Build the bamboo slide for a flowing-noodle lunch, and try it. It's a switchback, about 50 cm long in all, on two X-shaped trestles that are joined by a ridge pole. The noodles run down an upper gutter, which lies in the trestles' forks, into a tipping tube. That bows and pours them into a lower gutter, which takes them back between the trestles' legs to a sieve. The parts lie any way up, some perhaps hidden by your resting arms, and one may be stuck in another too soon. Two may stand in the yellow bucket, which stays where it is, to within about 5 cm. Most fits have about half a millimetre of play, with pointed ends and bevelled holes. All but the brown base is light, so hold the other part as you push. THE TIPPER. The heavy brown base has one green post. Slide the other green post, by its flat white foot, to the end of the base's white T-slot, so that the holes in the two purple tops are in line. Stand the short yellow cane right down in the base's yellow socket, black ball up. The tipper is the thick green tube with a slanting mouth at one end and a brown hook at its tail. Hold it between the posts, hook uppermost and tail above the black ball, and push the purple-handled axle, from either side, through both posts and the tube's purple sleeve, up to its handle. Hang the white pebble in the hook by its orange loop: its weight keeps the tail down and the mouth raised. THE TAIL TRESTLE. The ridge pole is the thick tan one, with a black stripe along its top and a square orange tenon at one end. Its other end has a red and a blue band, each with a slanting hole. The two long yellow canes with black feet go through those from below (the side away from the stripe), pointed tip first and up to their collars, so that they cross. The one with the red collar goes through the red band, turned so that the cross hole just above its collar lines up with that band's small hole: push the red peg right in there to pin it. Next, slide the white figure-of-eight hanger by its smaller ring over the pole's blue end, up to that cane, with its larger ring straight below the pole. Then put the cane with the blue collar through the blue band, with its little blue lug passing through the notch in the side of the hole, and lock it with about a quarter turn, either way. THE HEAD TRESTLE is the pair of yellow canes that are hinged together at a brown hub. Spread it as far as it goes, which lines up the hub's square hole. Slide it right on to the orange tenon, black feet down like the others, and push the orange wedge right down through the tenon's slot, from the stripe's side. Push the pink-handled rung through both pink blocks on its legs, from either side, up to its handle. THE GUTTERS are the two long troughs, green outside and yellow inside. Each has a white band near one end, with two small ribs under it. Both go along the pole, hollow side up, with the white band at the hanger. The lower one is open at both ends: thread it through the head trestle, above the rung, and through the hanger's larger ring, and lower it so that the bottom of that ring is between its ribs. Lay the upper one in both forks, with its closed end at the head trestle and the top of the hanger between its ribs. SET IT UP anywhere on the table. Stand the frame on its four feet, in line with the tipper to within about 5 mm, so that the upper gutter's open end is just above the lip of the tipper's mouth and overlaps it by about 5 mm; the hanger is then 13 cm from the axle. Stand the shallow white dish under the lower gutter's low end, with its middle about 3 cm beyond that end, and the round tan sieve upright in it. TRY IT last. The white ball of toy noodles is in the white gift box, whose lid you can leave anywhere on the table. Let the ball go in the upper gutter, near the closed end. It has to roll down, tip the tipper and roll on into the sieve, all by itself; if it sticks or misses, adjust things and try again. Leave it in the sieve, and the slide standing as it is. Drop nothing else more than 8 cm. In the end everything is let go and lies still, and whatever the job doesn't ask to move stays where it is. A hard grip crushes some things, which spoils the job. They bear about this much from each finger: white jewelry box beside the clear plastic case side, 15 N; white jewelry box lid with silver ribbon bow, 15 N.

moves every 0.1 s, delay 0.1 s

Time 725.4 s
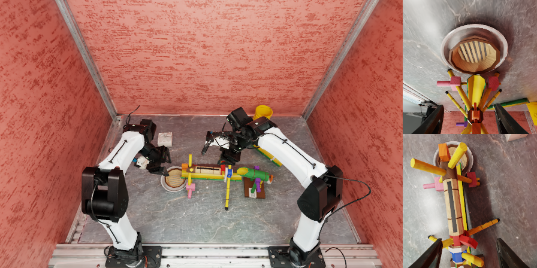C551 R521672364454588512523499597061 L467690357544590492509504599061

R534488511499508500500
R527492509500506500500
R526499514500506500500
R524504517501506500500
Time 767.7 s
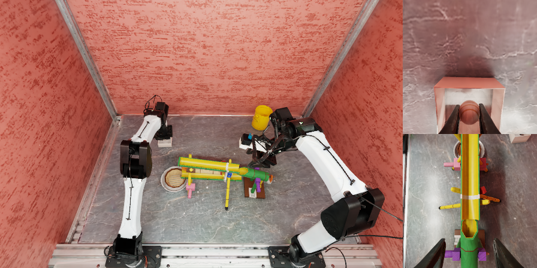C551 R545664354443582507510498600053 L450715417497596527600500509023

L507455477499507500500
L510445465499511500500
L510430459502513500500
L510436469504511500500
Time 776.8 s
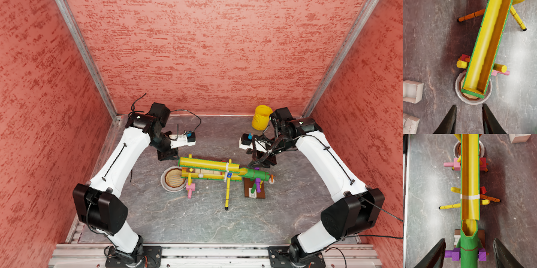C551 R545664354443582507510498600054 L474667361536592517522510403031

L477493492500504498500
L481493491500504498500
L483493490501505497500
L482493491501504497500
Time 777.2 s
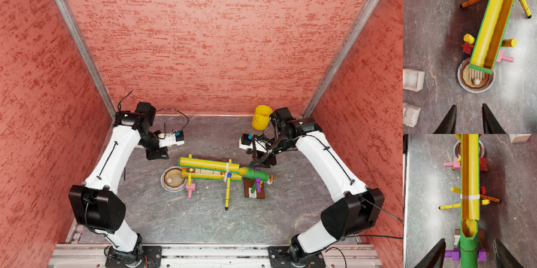C551 R545664354443582507510498600054 L464668361535592516522509403031

L486493491501503497500
L490493490500504497500
L493493489500504497500
L491494490500503497500
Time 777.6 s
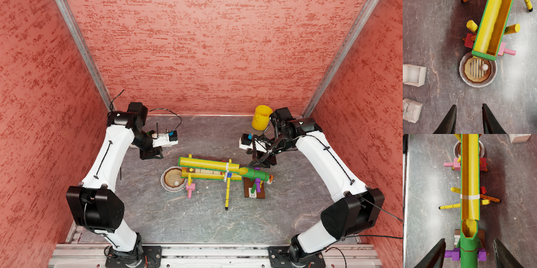C551 R545664354443582507510498600054 L459668362536592517522509403031

L492494491500503497500
L493494491500503497500
L494494491500503497500
L494494492500502498500
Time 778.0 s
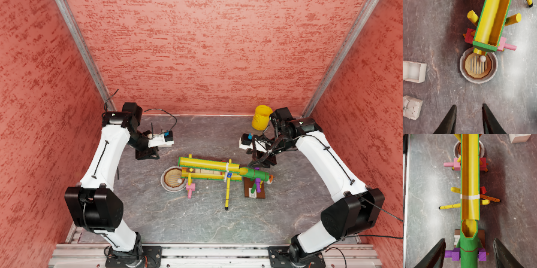C551 R545664354443582507510498600054 L455668361536592516521509403031

L496494492500502498500
L499494492500502497500
L501494492500502497500
L502494493500502497500
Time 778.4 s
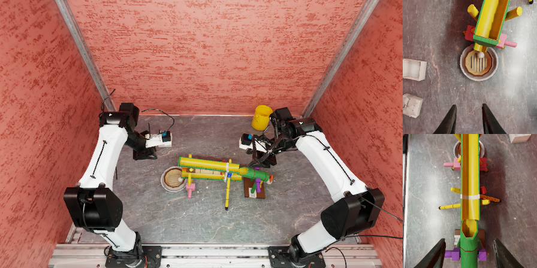C551 R545664354443582507510498600054 L453668361536592516521509403031

L502494492500502497500
L502494492500501497500
L502494493
L502495495
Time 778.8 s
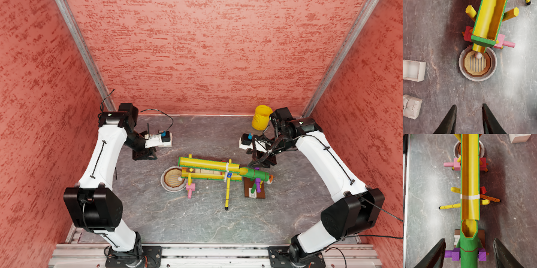C551 R545664354443582507510498600054 L454668361538591516520509402031

L501496496
L500498498
hold
hold
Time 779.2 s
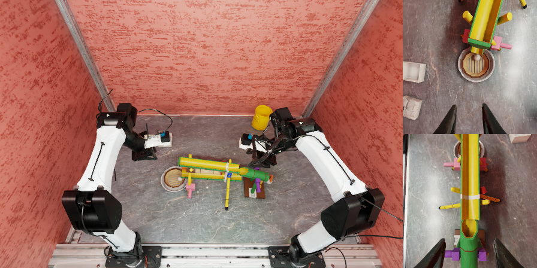C551 R545664354443582507510498600054 L454666359539591516520509402031

hold
hold
hold
hold
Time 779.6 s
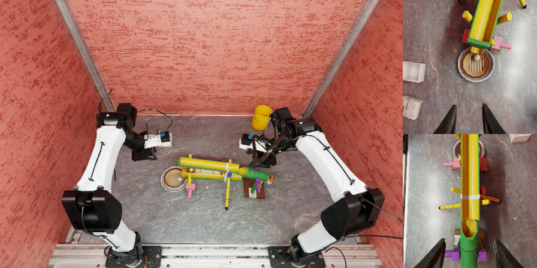C551 R545664354443582507510498600054 L454666359539591516520509402031

hold
hold
hold
hold
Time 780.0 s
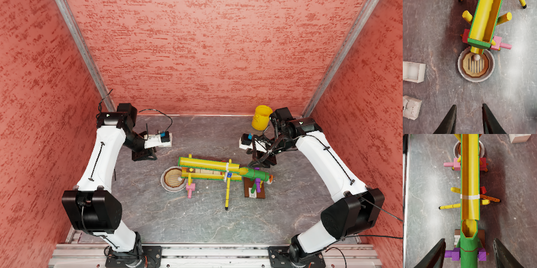C551 R545664354443582507510498600054 L454666359539591516520509402031

hold
hold
hold
hold
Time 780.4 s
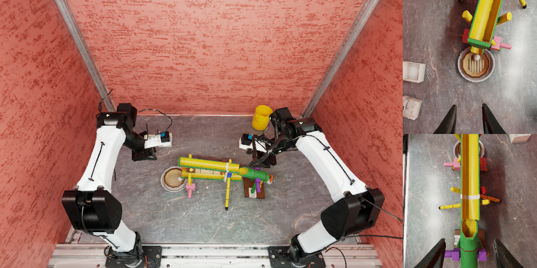C551 R545664354443582507510498600054 L454666359539591516520509402031

done
